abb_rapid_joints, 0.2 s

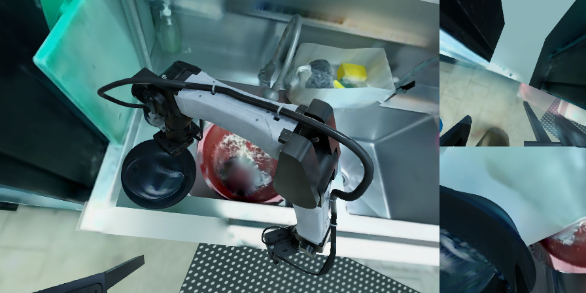R joints 40 125 107 -74 -7 8, 303 -26 412, -10 8 -99, 53 -84 -13, 6. L joints 41 90 111 -88 19 36, 276 479 637, 49 1 -87, 2 -100 0, 92. Camera 93 -23 939, 34 -21 -92, -25 -96 12
T_ROB_R: MoveAbsJ [40.2,124.8,106.9,-74.0,-7.1,7.7], vmax, fine, tool0;
T_ROB_R: g_MoveTo 5.6;
T_ROB_L: MoveAbsJ [40.5,89.5,110.7,-87.7,18.6,36.0], vmax, fine, tool0;
T_ROB_L: g_MoveTo 91.8;

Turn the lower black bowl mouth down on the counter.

T_ROB_R: MoveAbsJ [39.9,123.4,105.8,-72.9,-7.3,8.0], vmax, fine, tool0;
T_ROB_R: g_MoveTo 0.0;
